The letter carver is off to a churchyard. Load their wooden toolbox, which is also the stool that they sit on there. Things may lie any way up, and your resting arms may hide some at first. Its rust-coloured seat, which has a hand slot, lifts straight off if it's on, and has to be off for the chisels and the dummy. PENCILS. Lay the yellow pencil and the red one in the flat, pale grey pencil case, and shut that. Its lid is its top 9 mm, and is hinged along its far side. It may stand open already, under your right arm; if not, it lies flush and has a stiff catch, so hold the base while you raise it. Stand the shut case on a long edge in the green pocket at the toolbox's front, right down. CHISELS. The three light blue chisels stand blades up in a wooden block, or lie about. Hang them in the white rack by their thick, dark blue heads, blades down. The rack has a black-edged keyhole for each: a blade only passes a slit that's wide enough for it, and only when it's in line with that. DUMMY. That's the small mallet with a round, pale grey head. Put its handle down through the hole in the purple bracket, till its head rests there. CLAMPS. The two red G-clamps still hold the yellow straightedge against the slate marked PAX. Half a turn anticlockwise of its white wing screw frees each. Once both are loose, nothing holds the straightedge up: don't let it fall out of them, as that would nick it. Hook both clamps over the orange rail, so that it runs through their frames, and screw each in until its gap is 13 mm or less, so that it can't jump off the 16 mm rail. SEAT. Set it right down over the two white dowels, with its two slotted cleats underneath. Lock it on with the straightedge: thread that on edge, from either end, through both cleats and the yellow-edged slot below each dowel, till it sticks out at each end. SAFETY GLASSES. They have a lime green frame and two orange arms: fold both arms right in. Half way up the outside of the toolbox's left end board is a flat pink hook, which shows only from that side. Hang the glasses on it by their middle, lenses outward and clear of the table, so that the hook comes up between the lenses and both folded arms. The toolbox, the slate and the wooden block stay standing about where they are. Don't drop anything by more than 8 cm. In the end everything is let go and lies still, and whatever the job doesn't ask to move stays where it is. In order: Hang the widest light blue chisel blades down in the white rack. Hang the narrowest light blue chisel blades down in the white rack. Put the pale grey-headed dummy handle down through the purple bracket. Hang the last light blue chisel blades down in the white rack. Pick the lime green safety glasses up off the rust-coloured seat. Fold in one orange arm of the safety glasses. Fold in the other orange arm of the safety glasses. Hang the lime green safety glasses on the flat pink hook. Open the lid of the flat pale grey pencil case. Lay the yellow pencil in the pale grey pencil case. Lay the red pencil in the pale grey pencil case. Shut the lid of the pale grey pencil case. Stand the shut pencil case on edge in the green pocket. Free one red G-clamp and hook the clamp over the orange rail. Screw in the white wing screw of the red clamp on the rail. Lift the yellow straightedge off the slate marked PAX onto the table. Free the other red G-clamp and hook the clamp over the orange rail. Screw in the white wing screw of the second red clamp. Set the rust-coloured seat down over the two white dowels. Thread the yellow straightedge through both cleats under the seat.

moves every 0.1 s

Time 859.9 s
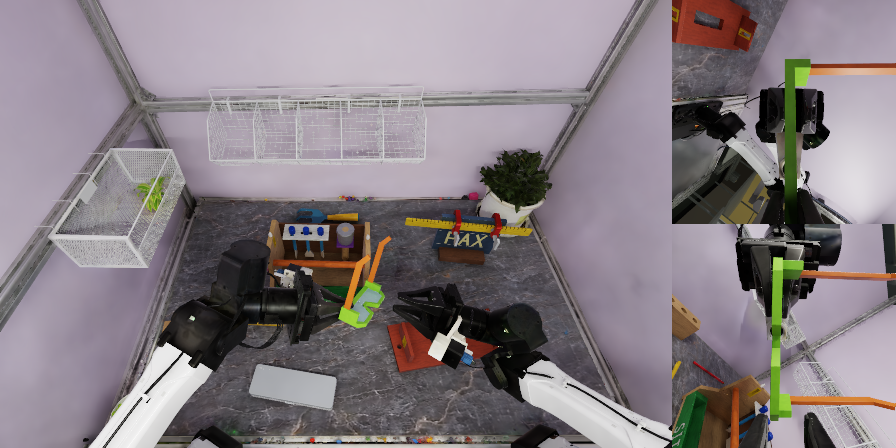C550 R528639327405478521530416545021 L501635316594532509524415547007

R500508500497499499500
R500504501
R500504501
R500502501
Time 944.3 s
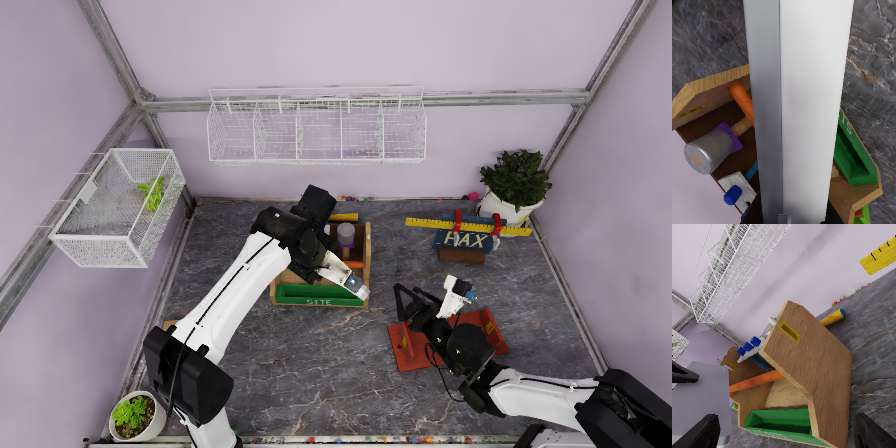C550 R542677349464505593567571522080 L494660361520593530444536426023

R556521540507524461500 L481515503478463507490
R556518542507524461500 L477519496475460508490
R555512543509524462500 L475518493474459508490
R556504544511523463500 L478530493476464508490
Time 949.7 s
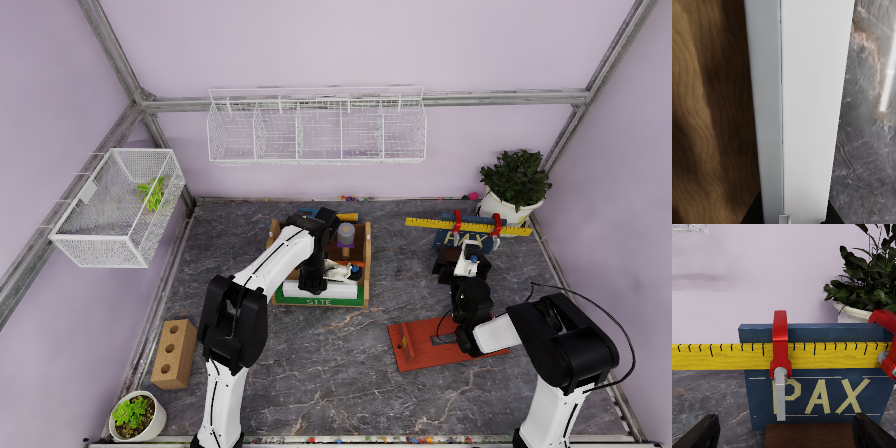C550 R583685381519497598598502481080 L485697367499600501494501400023

L499501498
L499501499
hold
hold
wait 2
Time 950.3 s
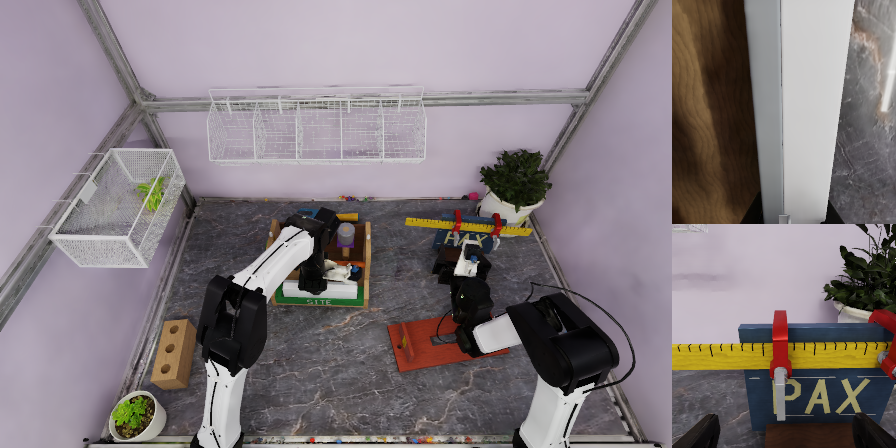C550 R583685381519497598598502481080 L485697367499600502494502400023

R500500505500500500460 L500501499500501501514
R499501510500499500460 L500501499500501501506
R499500515500499500460 L498481497
R499497519501499500480 L497461496
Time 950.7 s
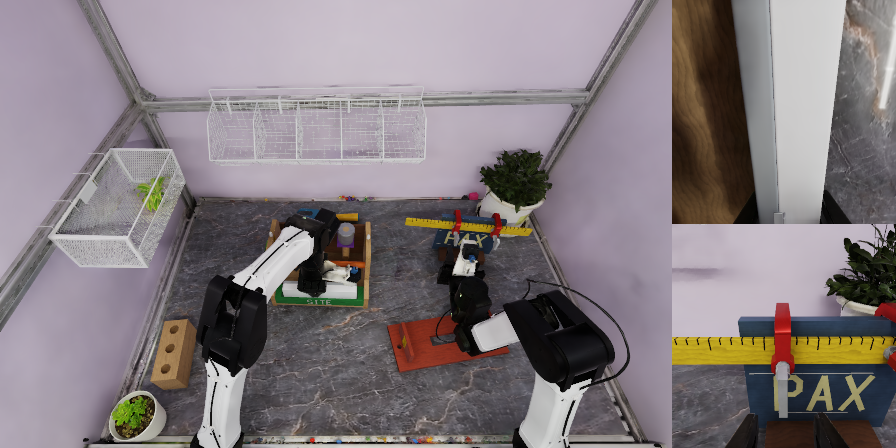C550 R582686382519499598598501481028 L484696366498600501493500400029

R501494520502500500488 L485449483501499499500
R501494519 L471445470
R501495514 L462447453499494492500
R500495510 L460452448498490485500
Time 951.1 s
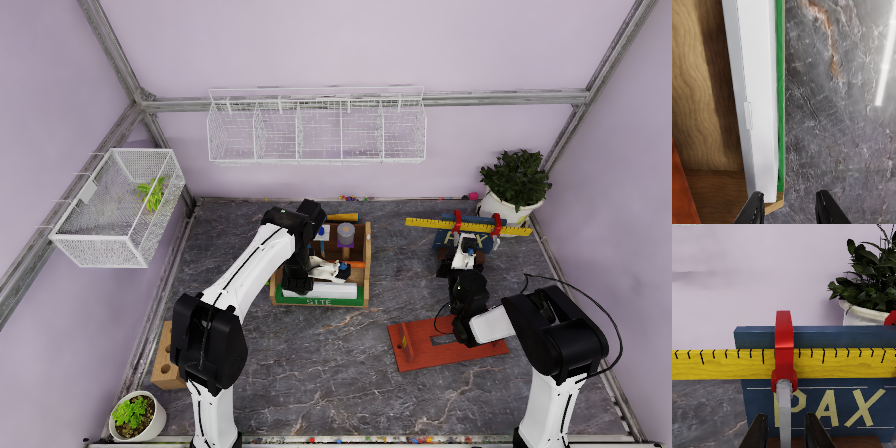C550 R583686386519498598598501481021 L475680358501600503496503400029

R500495507 L466460451498482475500
R500495506 L475465455500477467500
R500495506 L479477474506472464500
R500495506 L481486492512467464500
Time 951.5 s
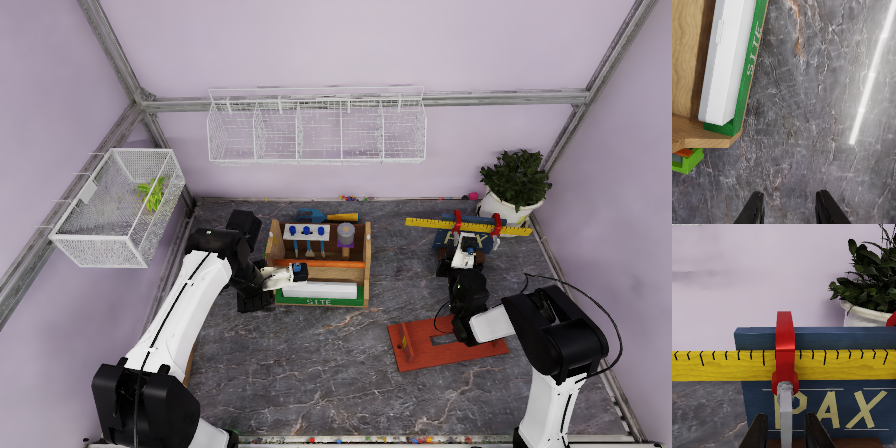C550 R583686387519498598598501481021 L458671343525597508524502403029

R500495504 L482495514518464467500
R500497502 L481499529523463470500
L478499539526461473500
L474496544529460474500
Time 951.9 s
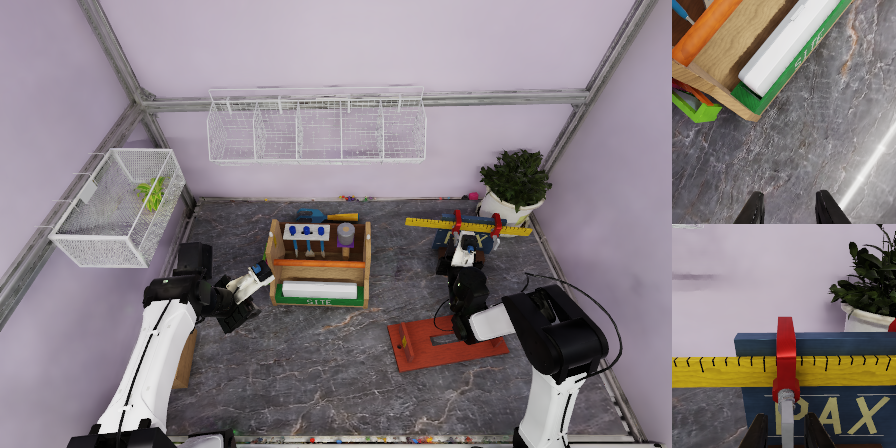C550 R583685388519497598598501481021 L447676343538585536562505422029

L466490545532463472500
L458485544535467469500
L463478537533479473500
L474472531529490479500
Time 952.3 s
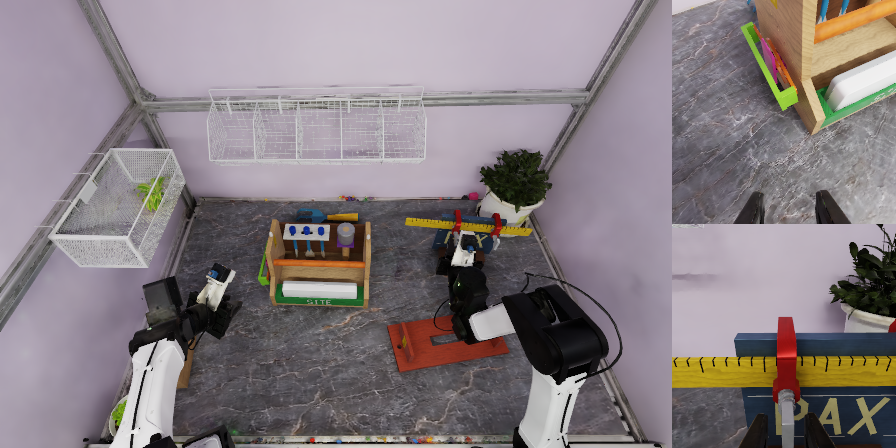C550 R583685388519497598598501481021 L432681349537565567588500452029

L491467525524499488500
L501472518517503493500
L504481512511504495500
L504486508507503497500
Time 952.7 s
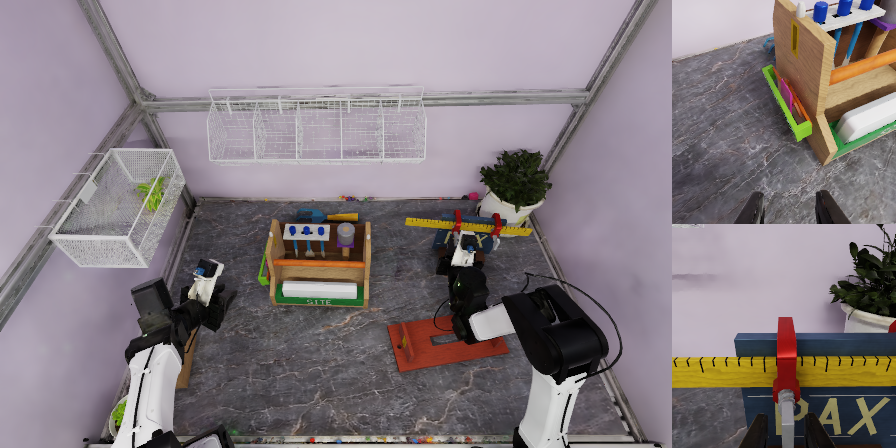C550 R583685388519497598598501481021 L431676353540553575588500452029

L503490506506503497500
L502491506505502498500
L501493505504502498500
L500497503
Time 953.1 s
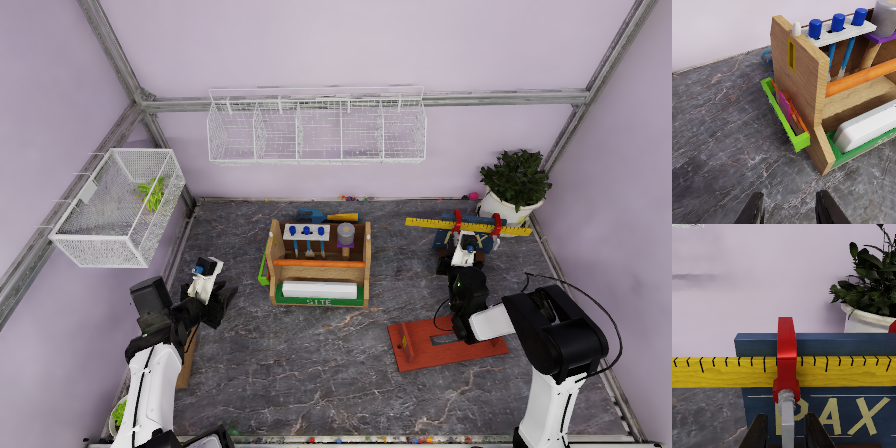C550 R583685388519497598598501481021 L432674354543549576587501451029

L499499502
hold
hold
hold
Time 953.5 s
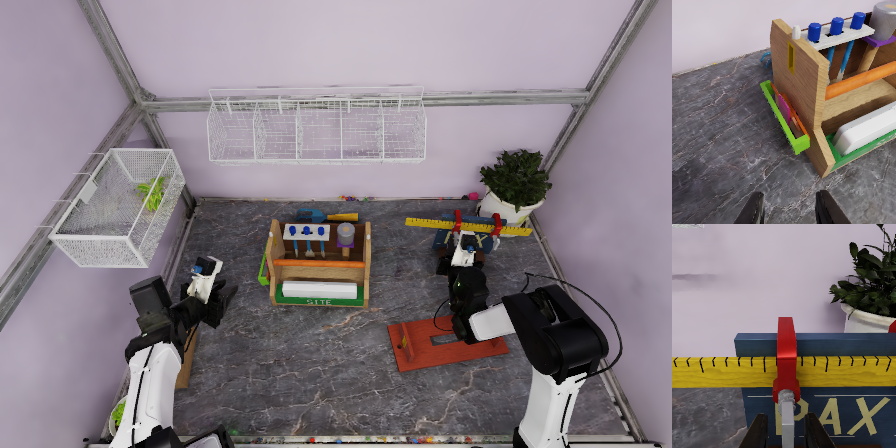C550 R583685388519497598598501481021 L432674354543548576587500450029

R501499500500500500479
R501499500500500500479
R500499500500500500493
hold
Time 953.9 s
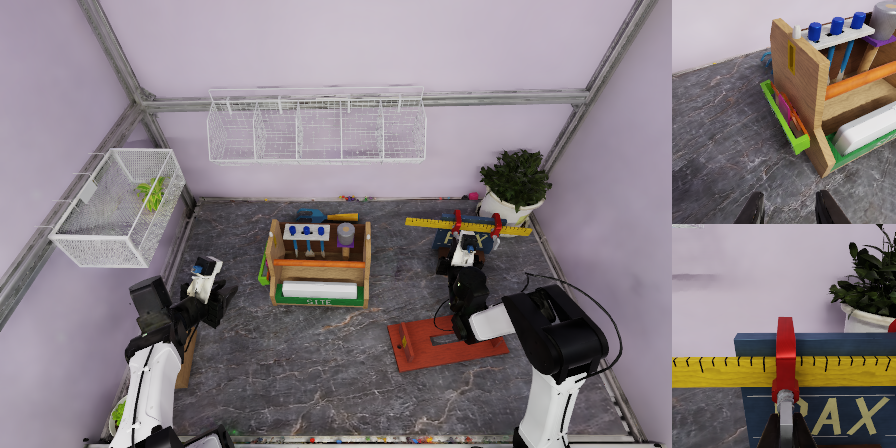C550 R583685388519497598598501481005 L432674354543548576587500450029

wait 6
R500499500498500481496
R500499500495500461496
R499499500493500444496
R499499500492500436496
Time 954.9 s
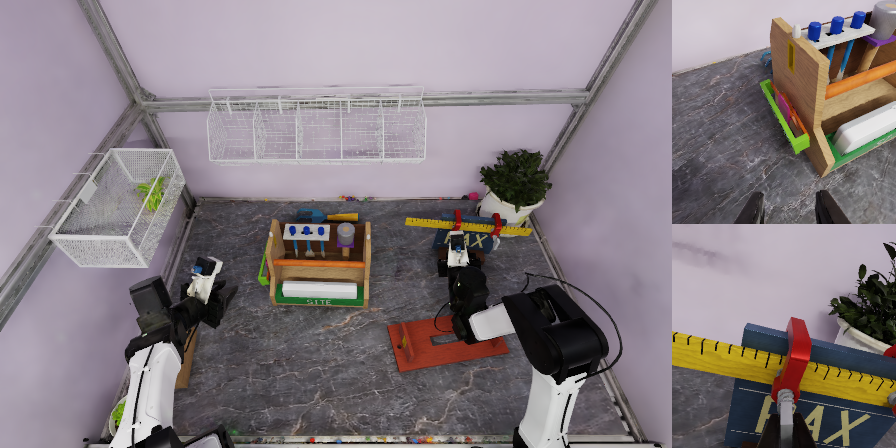C550 R583684388518496598593468482005 L432674354544549576587500450029

R498499499491500431496
R498500499491500429496
R497500499491500428496
R497500499491500428496
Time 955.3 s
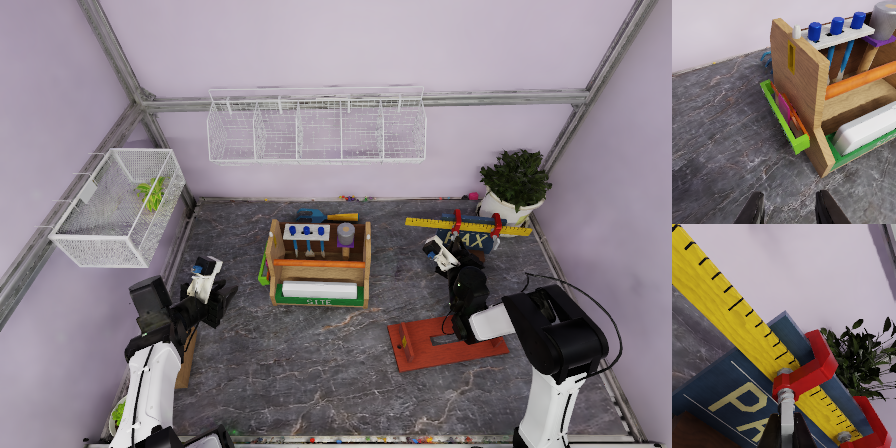C550 R583681388516496599552416488005 L432674354543548576587500450029

R497500499491500428496
R496500499490499427496
R496501499490499427496
R496501499490499427496
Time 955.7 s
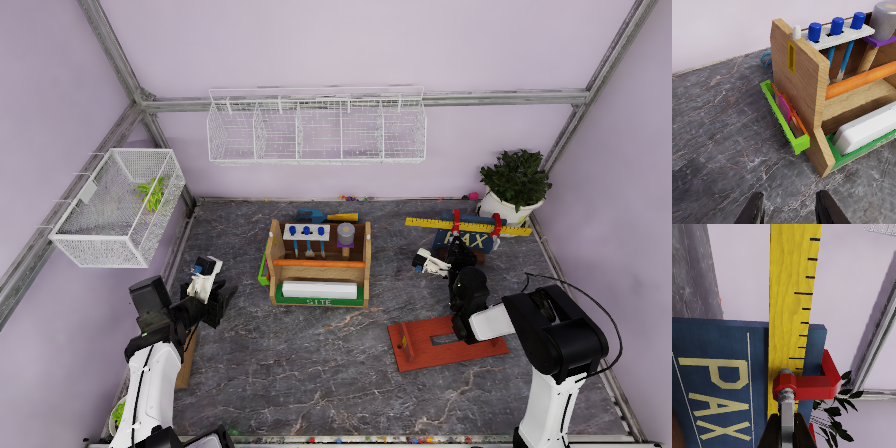C550 R580679388513497599487401499005 L432674354543548576587500450029

R496502499493499447496
R496502499495499467496
R496502499497499483496
R496502499498498491496
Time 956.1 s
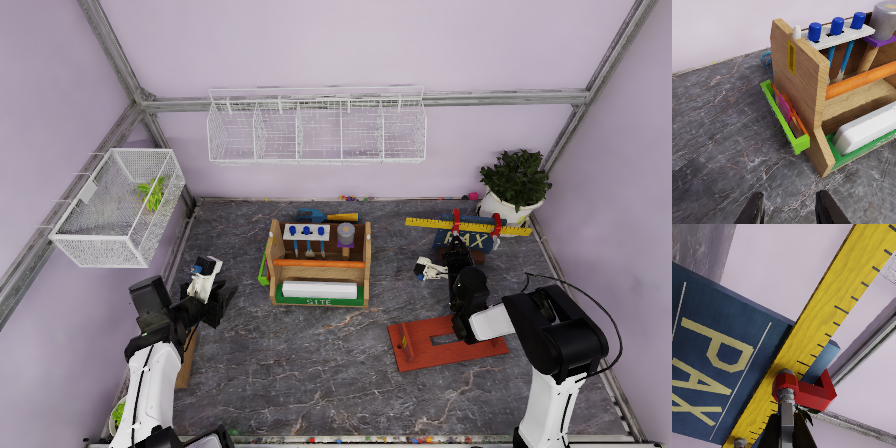C550 R579679389512498599454411504005 L432674354543548576587500450029

R497502499499498496496
R497502499
R496502499
R497502499
R496498498
R496495497501498500496
R496489497503498501496
R496483496505498501496
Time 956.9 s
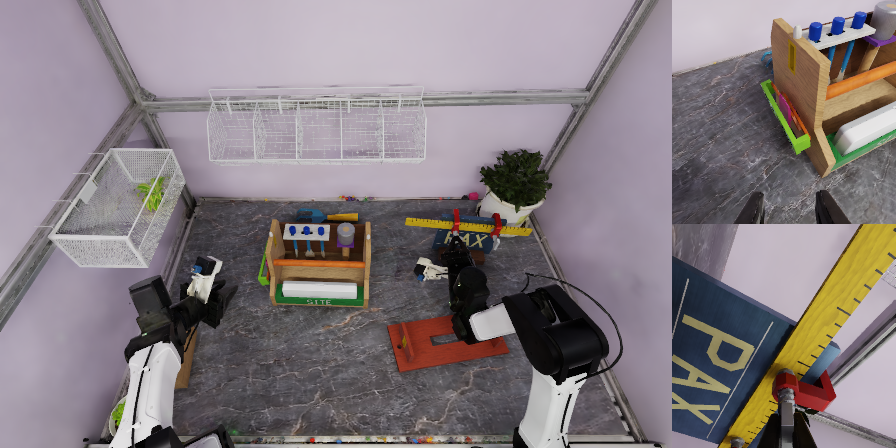C550 R579679389512498599452412504005 L432674354543549576587500450029

R497475496508498502496
R497467496510498503496
R498459496513499504496
R500456496514499504496
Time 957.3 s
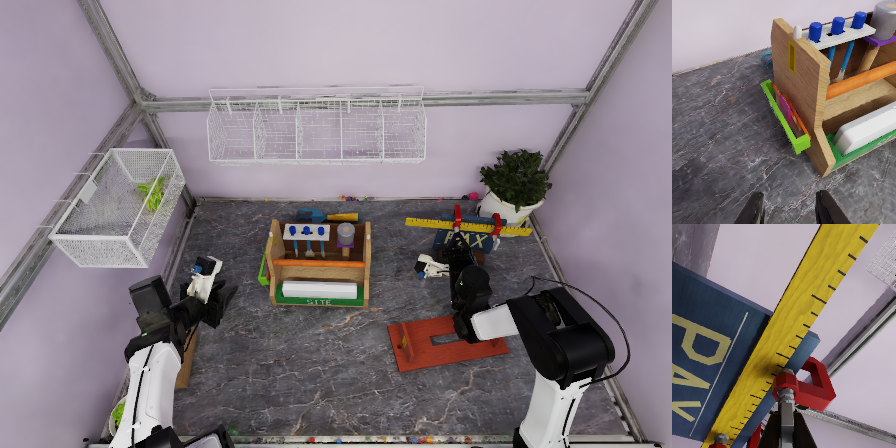C550 R578674388511495599453412501005 L432674354543549576587500450029

R500464497512499503496
R499467497511499503496
R499470497511499503496
R499474497509499503496
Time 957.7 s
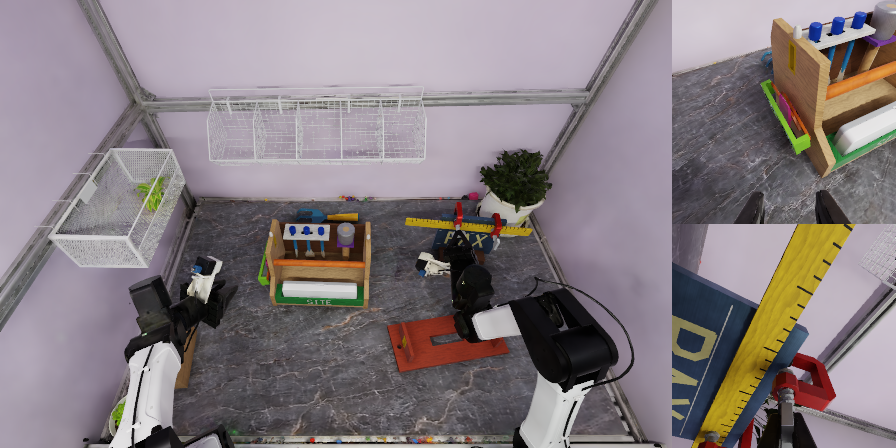C550 R578672388511493599453412499005 L432674354543549576587500450029

R499474497509499503496
R499475497509500503496
R499477498508500503496
R499481498507500502496
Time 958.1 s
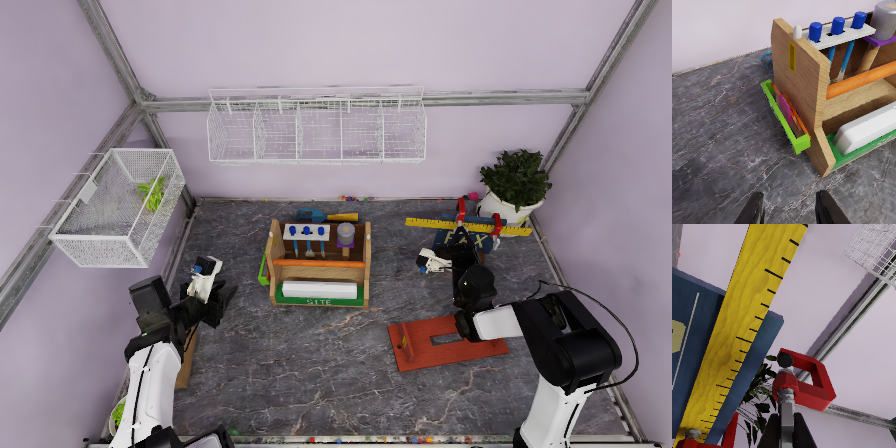C550 R579666387511486598455411492005 L432674354543549576587500450029

R500492499503500501496
R500505501
R499511501496500500496
R499511501496500499496
R499511501496500499496
R501511502496500499496
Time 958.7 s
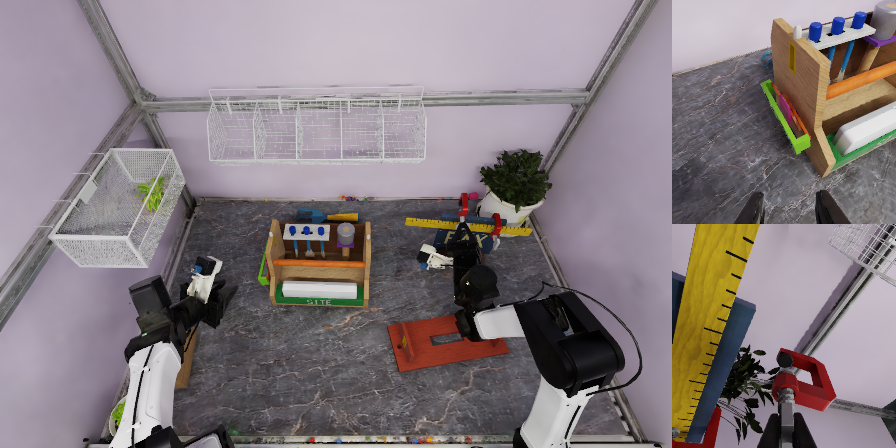C550 R579663387511482598455411489005 L432674354543549576587500450029

R500510501497500500496
R500509501
R499507501
R500506501
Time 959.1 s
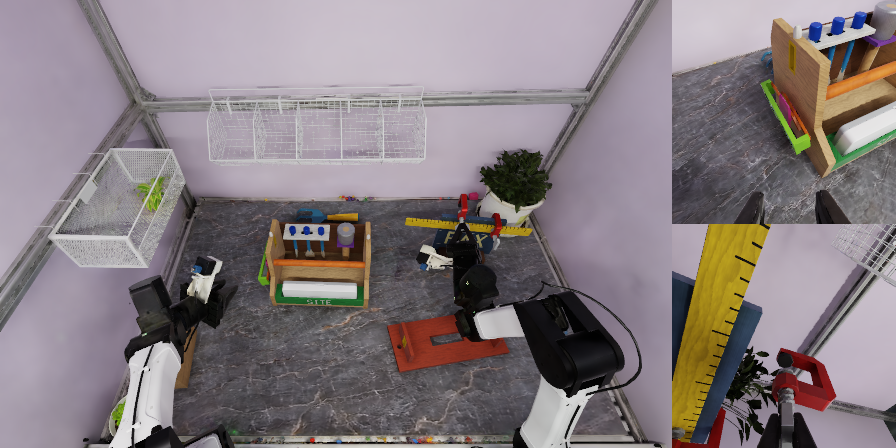C550 R579665387511484598455411490005 L432674354543549576587500450029

R500505500
R500503500
hold
hold
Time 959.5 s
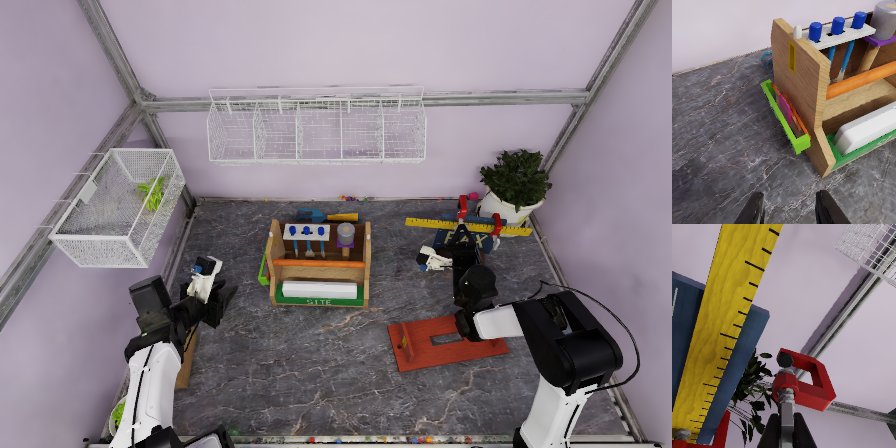C550 R579666387511485598455411491005 L432674354543549576587500450029

hold
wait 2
R494496487498499500496
R488493473496498501496
R483489461495498502496
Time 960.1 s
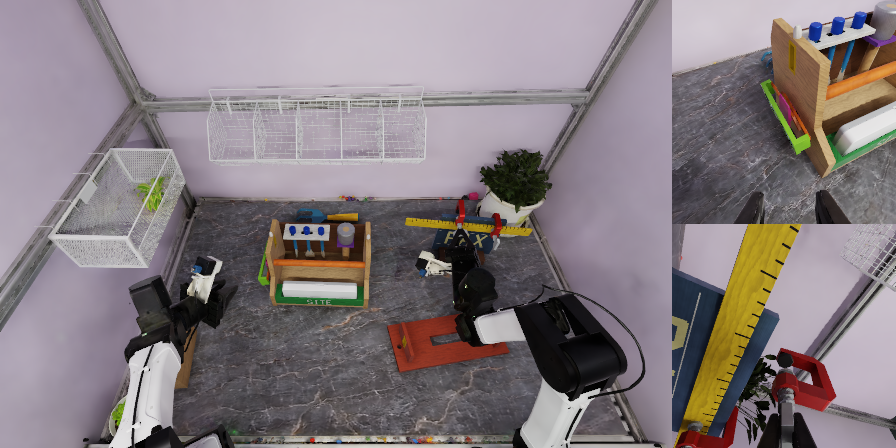C550 R577667383510489599455411494005 L432674354543549576587500450029

R485483469498498503496
R486483471498500503496
R486491469496501502496
R482495462493501501496
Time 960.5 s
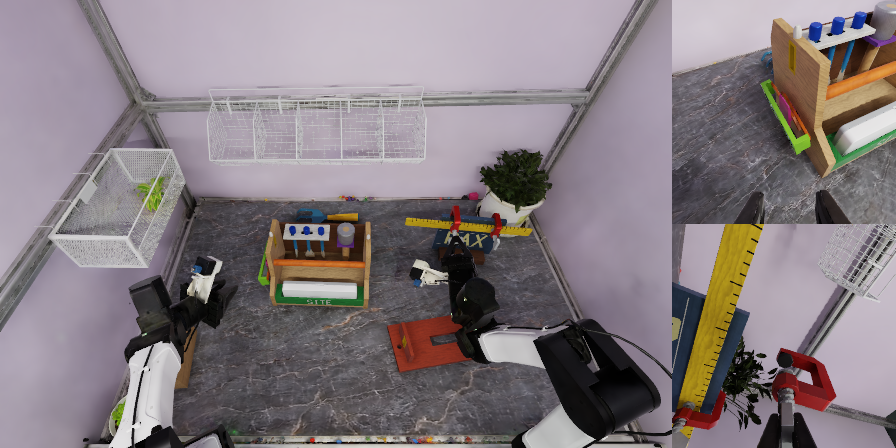C550 R570662374507490599458409494005 L432674354543549576587500450029

R486495471495500501496
R486495475496502501496
R482500475495503500496
R475502470494502500496
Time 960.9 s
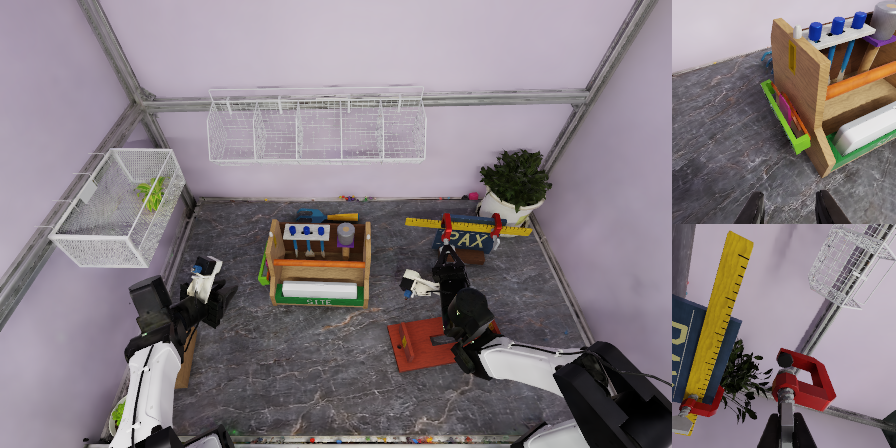C550 R561659366505494600459409496005 L432674354543549576587500450029

R482499476496502500496
R486498478497504500496
R483499478496504499496
R475498474496504499496
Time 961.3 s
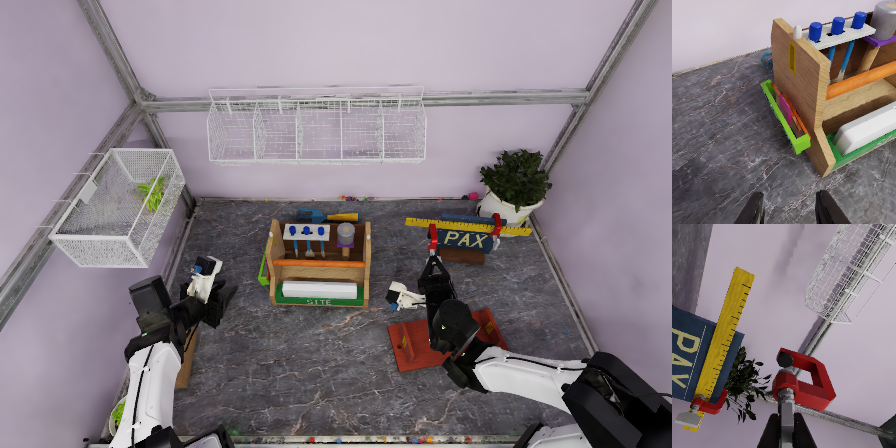C550 R552660359504498600458409500005 L432674354543549576587500450029

R480494480498502500496
R483489482499504502496
R480487481499504502496
R473485477499504502496
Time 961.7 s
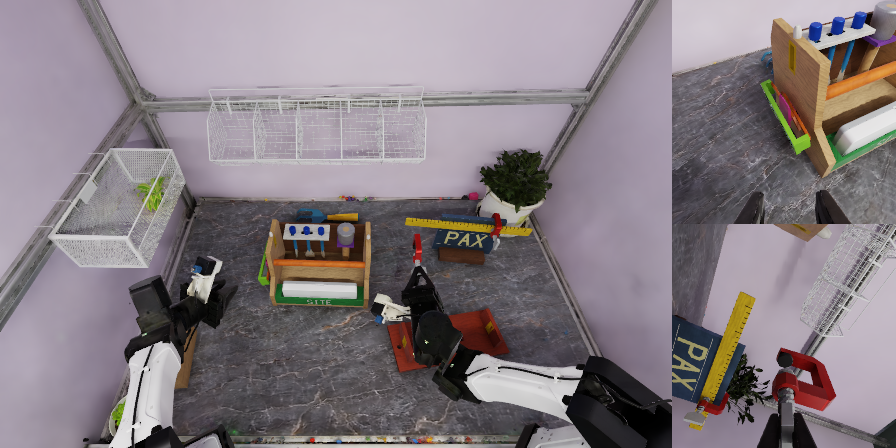C550 R543660353503501600458409502005 L432674354543549576587500450029

R479487482500503502496
R482491483499504501496
R480495483498504500496
R471495479497504499496
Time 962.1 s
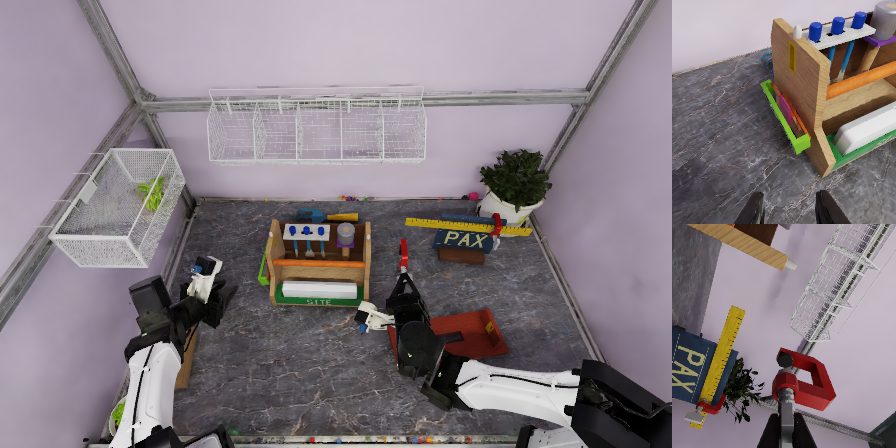C550 R534657348502501600459409502005 L432674354543549576587500450029

R476496484498502499496
R477498488497503499496
R475501491497504499496
R465500490497504499496
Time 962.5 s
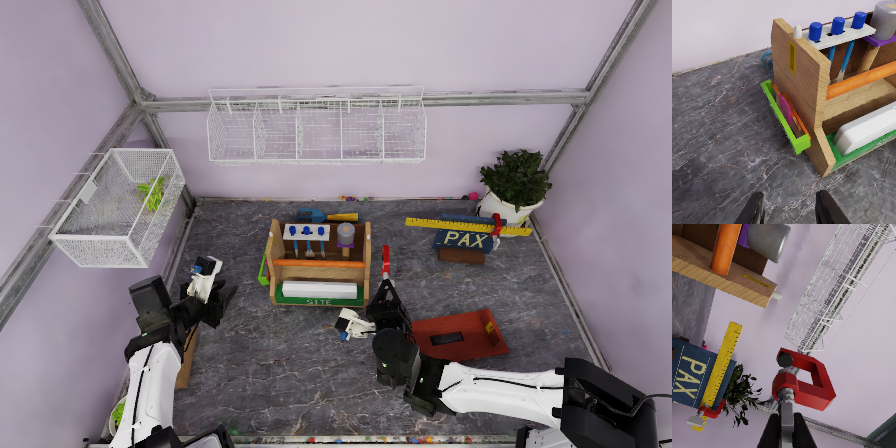C550 R523657344502504600460409504005 L432674354543549576587500450029

R473500490497502499496
R475503497497502498496
R475504503498503498496
R464505507498503499496
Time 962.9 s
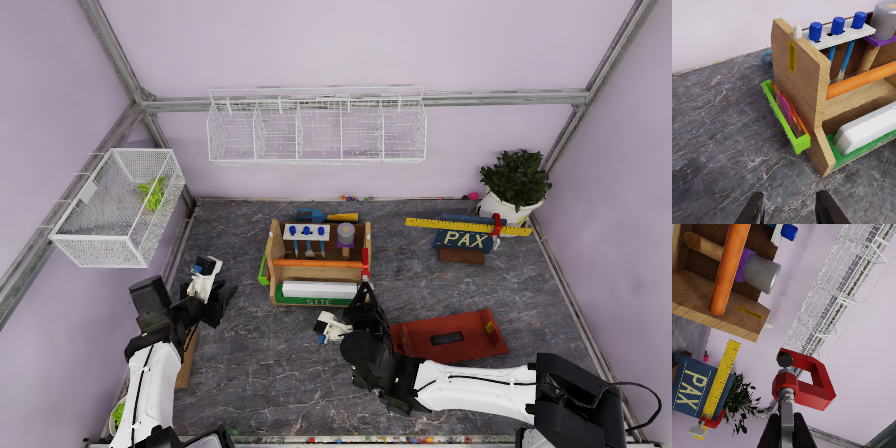C550 R512658344502506600460409506005 L432674354543549576587500450029

R474505504498502498496
R475504507
R476504513498502499496
R467506519
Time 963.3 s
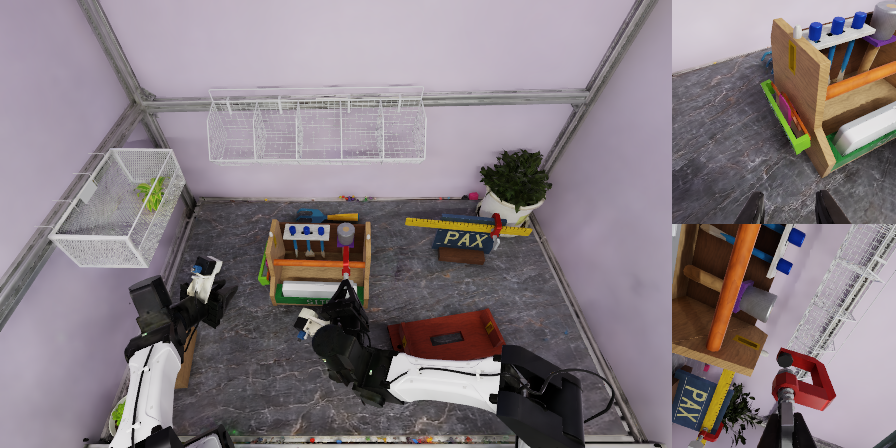C550 R502660348502507600460409508005 L432674354543549576587500450029

R465509522498501499496
R466510522497500498496
R466510524497500498496
R478506518
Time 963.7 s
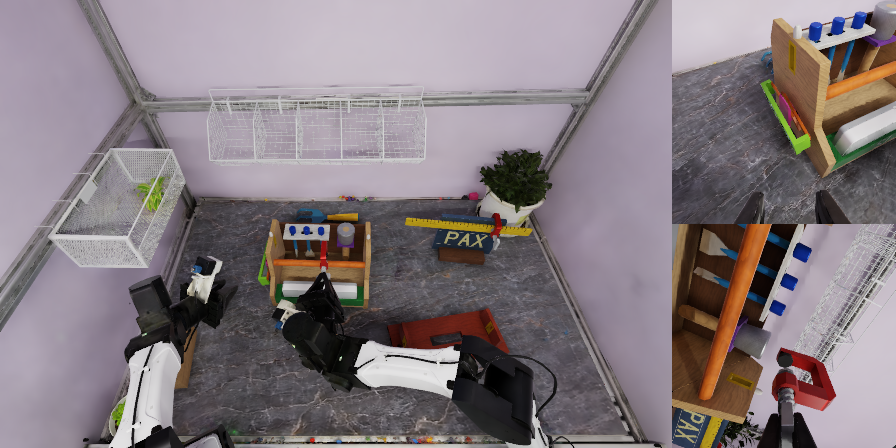C550 R490663355502509600461408509005 L432674354543549576587500450029

R480509515
R483512513
R480512514
R483512513
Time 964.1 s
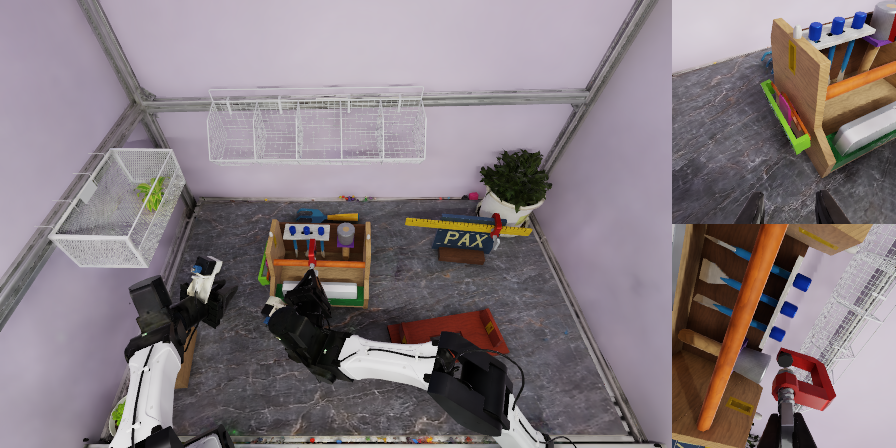C550 R483667359502510600460409509005 L432674354543549576587500450029

R490507509
R494506506499500499496
R496506504
R496507504
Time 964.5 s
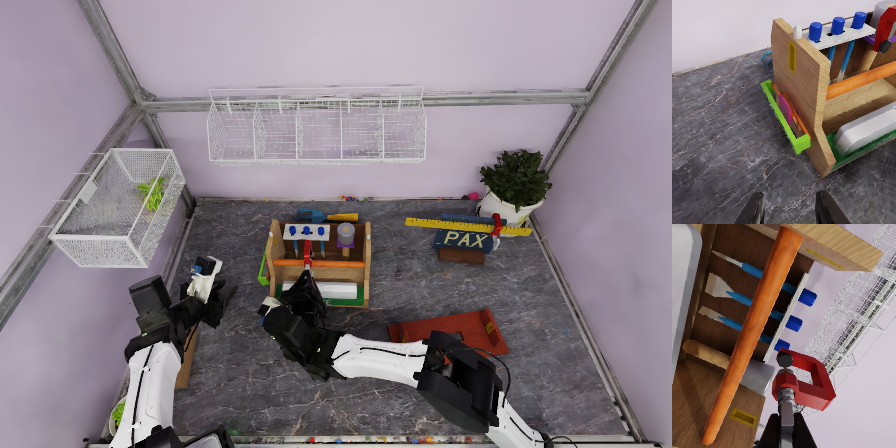C550 R481670360501510599460409510005 L432674354543549576587500450029

R496509504
R495508503
R495506503
R495504503
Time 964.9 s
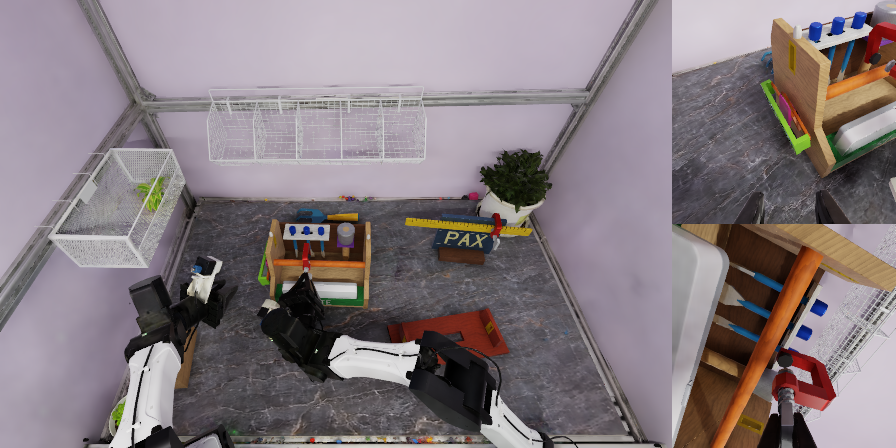C550 R479674360502511599458410511005 L432674354543549576587500450029

R496502502
R497499502
R498497501
R498496501
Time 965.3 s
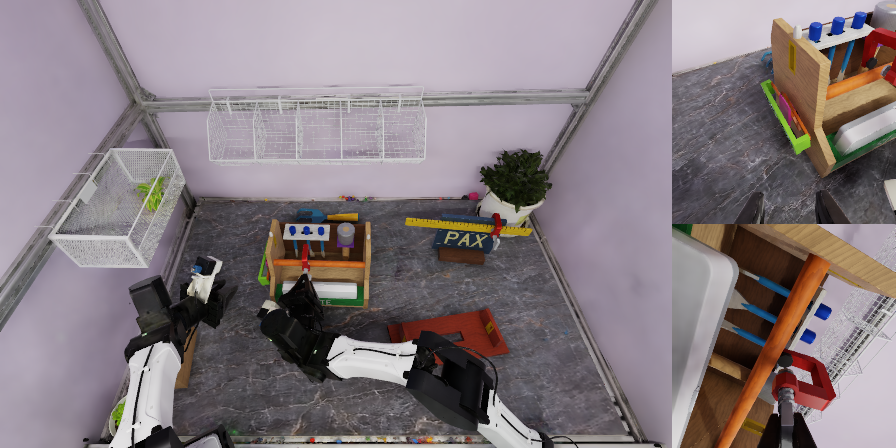C550 R479675360502511599458410511005 L432674354543549576587500450029

R498496501
R498496501
R498497501
hold
hold
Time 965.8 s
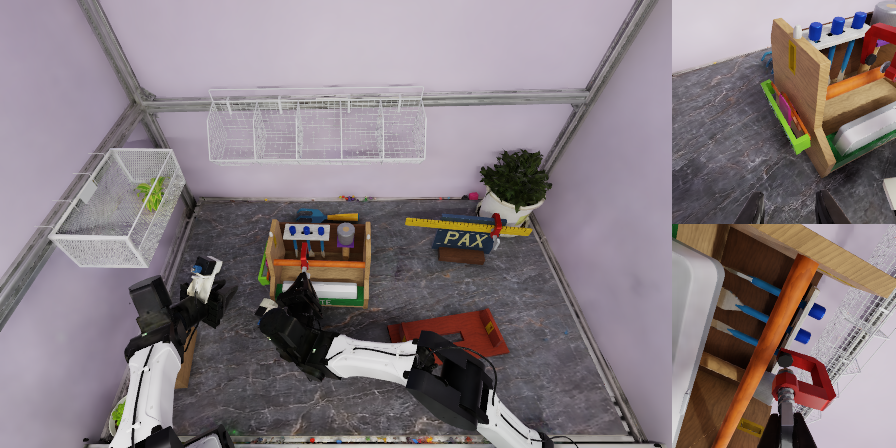C550 R478674361501511599460409510005 L432674354543549576587500450029

hold
hold
hold
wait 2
R503500503499501502496
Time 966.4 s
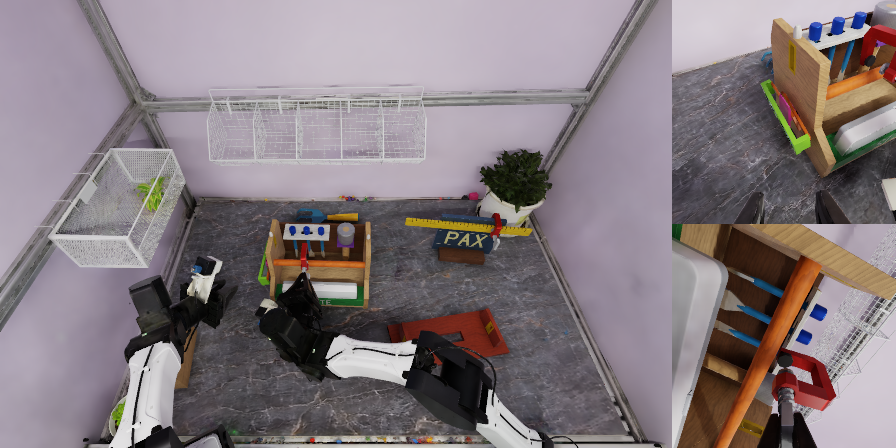C550 R478674361501511599460409510005 L432674354543549576587500450029

R505502506498502503496
R505505505498502503496
R505508504
R503512502
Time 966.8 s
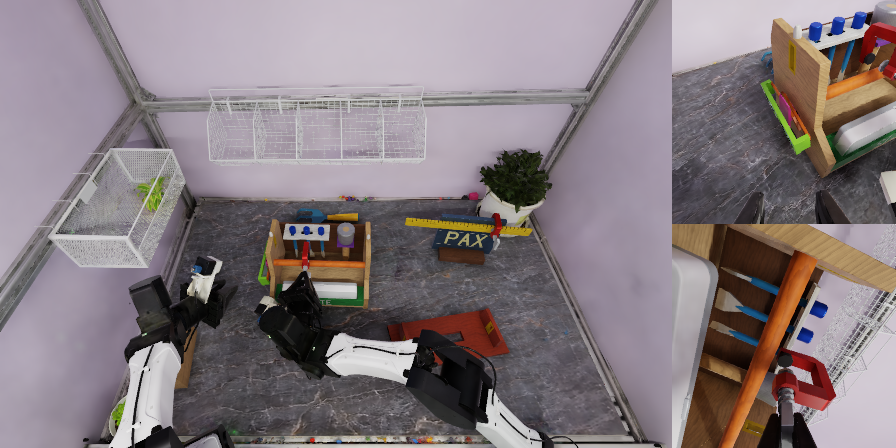C550 R479674362502511599464407511005 L432674354543549576587500450029

R501515499
R501518498
R502518498
R503515498
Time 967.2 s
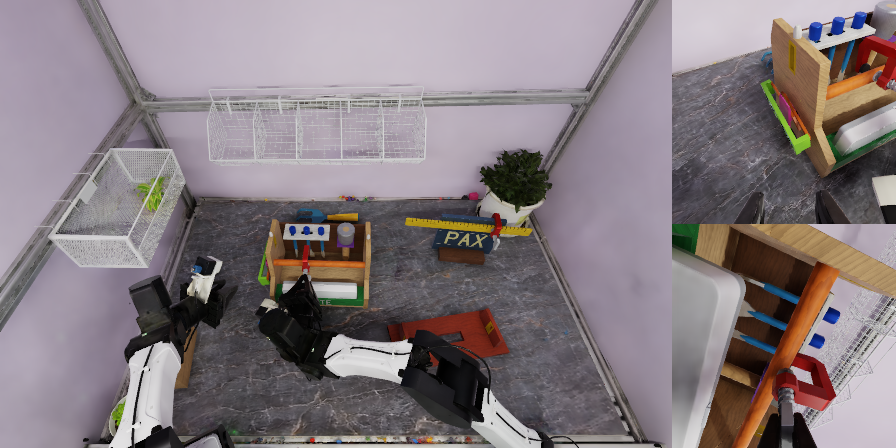C550 R479678362503512599464408512005 L432674354543549576587500450029

R503514498
R503515497
R504518497
R504521497
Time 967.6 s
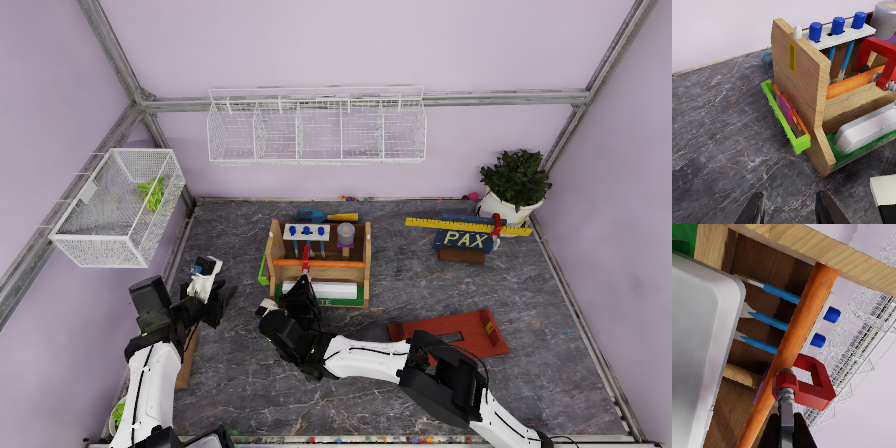C550 R479678362503511599466407511005 L432674354543549576587500450029

R504522498499499497496
R504522498498499496496
R504521498498499495496
R504520497497499494496
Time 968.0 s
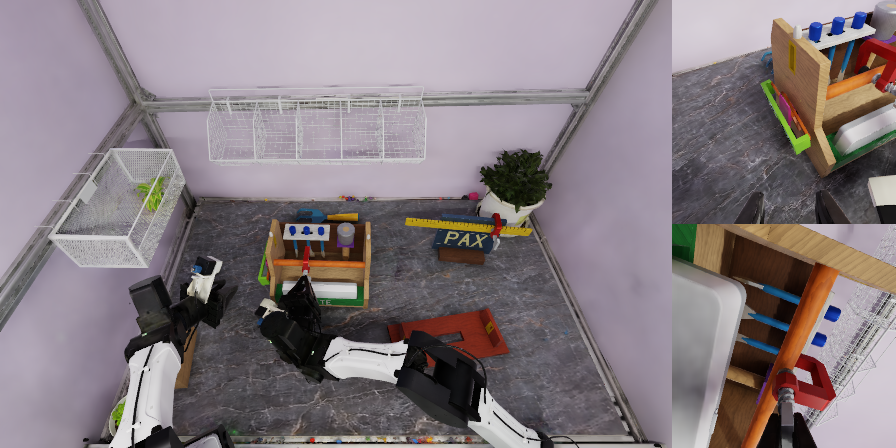C550 R479679362504510599468406510005 L432674354543549576587500450029

R504519497497499494496
R504519497497499493496
R503516498497499494496
R501508499498499496496
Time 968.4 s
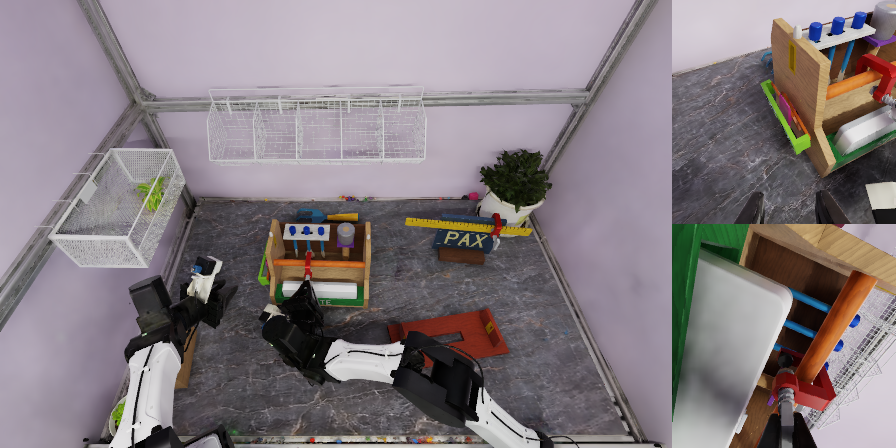C550 R480684361504512599463408512005 L432674354543549576587500450029

hold
R499497500
R499497500
R499497500
R499497500
R499497500
R499497500
R500497500
R500497500
R500497500
R500497500
R500497500
R500497500
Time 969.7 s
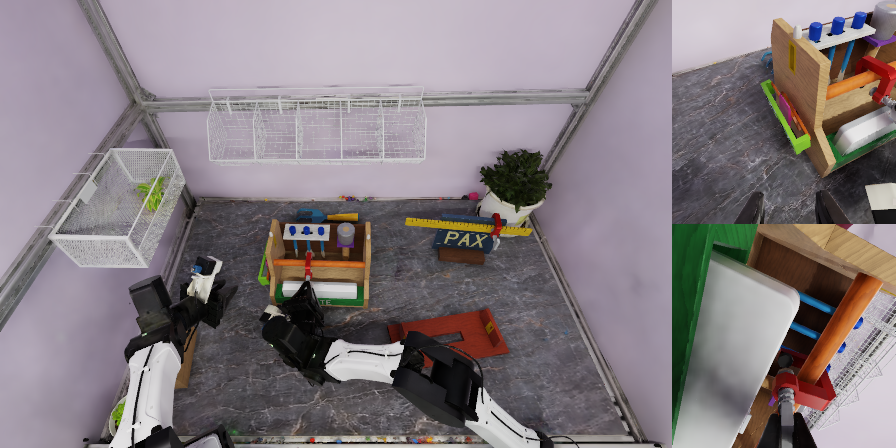C550 R480685361504512599462408513005 L432674354543549576587500450029

R500497500
R500497500
R500498500
R500498500
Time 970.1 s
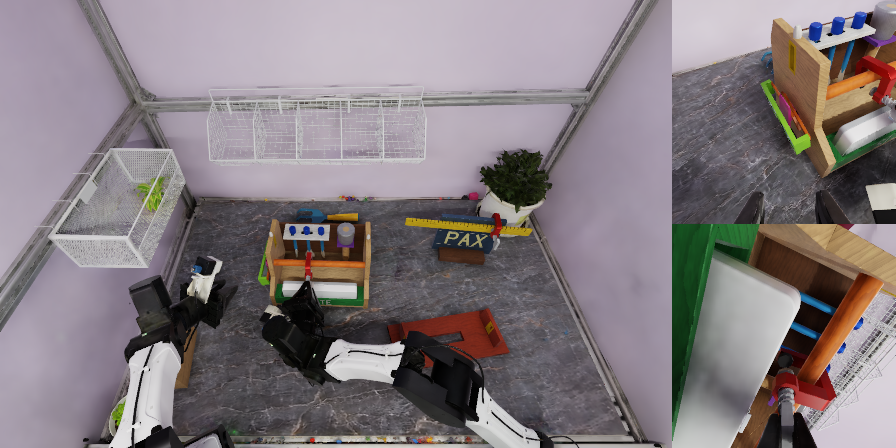C550 R480685361504513599462409513005 L432674354543549576587500450029

R500498500
R499498500501501511496
R499498500502502520496
R499499500502504537496
R500500500503506550496
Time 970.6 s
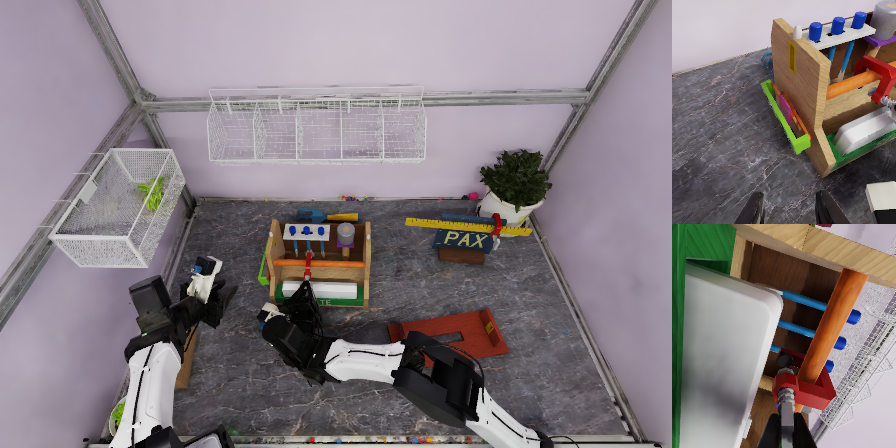C550 R480685361503512599478403513005 L432674354543549576587500450029

R501501499503508559496
R502502499503510563496
R502502499503510566496
R503502499503511567496
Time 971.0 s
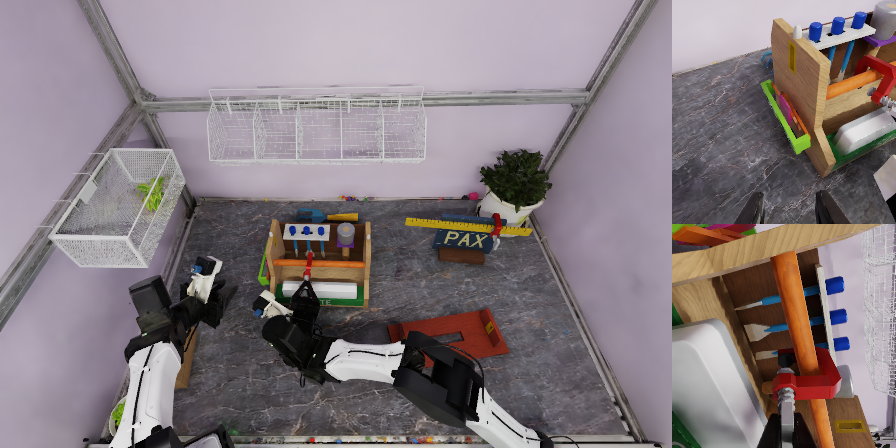C550 R482685361504511599534406509005 L432674354543549576587500450029

R503502500503511567496
R503502500503511567496
R502502499503511567496
R502502499503511567496
